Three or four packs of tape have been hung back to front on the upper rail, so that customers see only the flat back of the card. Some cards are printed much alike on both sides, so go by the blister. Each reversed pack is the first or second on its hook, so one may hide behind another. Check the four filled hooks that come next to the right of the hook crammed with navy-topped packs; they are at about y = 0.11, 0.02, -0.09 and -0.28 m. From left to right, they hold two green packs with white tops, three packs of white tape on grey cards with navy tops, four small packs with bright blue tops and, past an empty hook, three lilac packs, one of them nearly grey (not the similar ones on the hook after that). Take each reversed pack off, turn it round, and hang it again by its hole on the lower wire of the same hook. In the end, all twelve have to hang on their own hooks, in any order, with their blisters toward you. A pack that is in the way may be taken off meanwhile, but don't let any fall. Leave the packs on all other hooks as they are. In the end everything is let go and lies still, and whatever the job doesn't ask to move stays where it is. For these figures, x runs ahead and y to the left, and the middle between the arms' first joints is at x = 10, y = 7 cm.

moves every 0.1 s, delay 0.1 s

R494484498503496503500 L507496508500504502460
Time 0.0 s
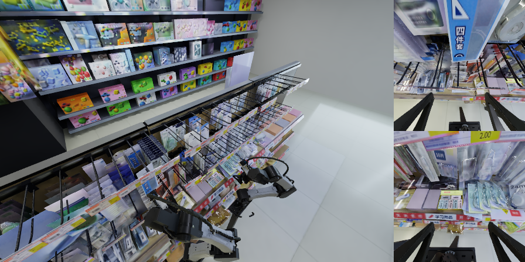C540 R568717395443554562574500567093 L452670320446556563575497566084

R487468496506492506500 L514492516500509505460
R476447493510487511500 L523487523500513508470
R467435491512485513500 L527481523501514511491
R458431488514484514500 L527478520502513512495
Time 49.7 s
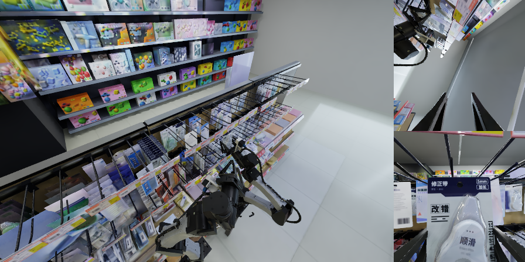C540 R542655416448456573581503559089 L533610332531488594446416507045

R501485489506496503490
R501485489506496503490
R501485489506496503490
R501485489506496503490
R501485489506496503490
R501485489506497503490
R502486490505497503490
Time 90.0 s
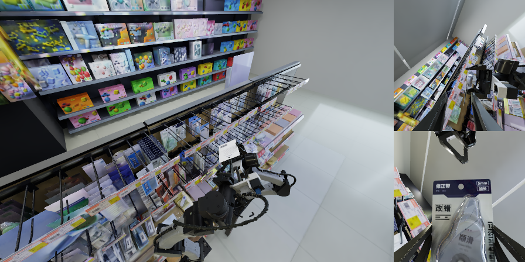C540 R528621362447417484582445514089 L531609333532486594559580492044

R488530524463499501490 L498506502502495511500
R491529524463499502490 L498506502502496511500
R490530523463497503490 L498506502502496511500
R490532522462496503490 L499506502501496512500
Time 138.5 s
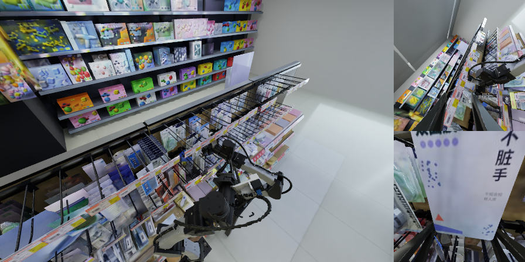C540 R506665421424499565565500576090 L530610333529487595552585496045

R503488499503501504500
R503488499502501504500
R503488499503501504500
R503489499503501504500
R503490499502501504500
R502490499502501504500
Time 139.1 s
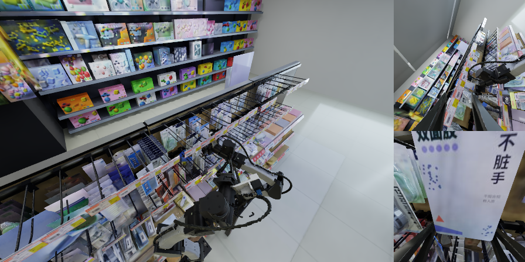C540 R506664420424498565565501576090 L530610333529487595552585496045

R502490499502501504500
R502490499502501504500
R503490499502501504500
R503490499503501504500
R502491499502501503500
R502492499502501503500
R502493499502501502500
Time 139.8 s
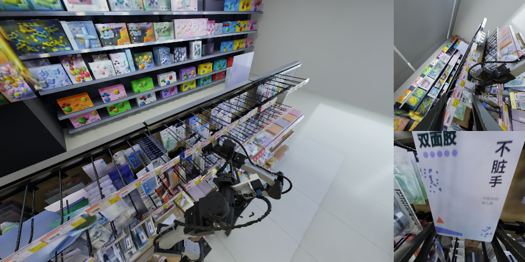C540 R506663420424497565565501576090 L530610333529487595552585496045

R502493500502501502500
R503493500502501502500
R502493500502501502500
R502493499502500502500
R502493499502500502500
R502493499
R502493499502501502500
R502493499502501502500
R501496500501500501460
R500500500500500500460
R500499500500500500460
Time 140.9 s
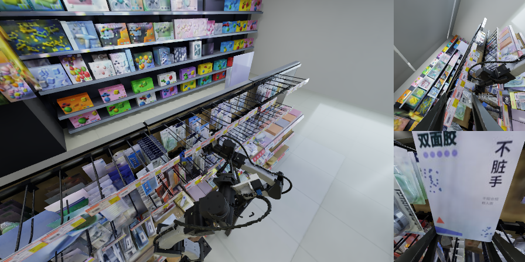C540 R506663420424497565565501576070 L530610333529487595552585496045

R500499500500500500460
R500499500500500500460
R501499500500500500460
hold
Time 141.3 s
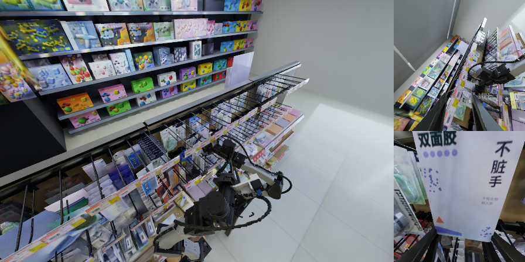C540 R505663420424497565565501576070 L530610333529487595552585496045

hold
R508499492 L499500503500500503500
R515498484 L498500507501500506500
R522498476 L499499506501501505500
R526499472 L502501503501501504500
R526501473 L506503500500502503500
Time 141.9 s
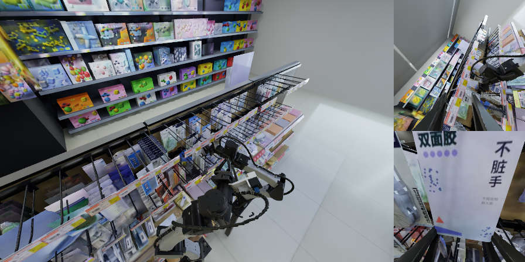C540 R510663415423498563563501577070 L528610335529487595549587497045

R526501475 L505503500
R523499479501503501490 L505502500
R521497482502503501490 L505502501
R520494484502503501490 L504501501
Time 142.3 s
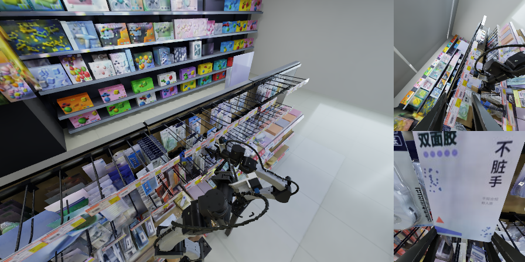C540 R516662407423499563563502577070 L528610335529488595548588497045

R520493484503503501490 L504501501
R520493485503503500490 L504501500
R519495487502503499490 L503500500
R518496490502504499490 L503500500
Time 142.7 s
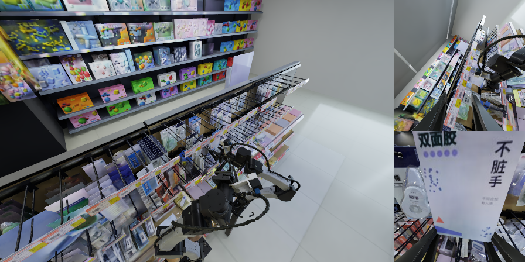C540 R522660400422496562562503578070 L529610335529488595547588497045

R516499494502505499490 L502500501
R513507497502505498490 L502500501
R512512501502505498490 L502500501
R509523502502505498490 L503500500
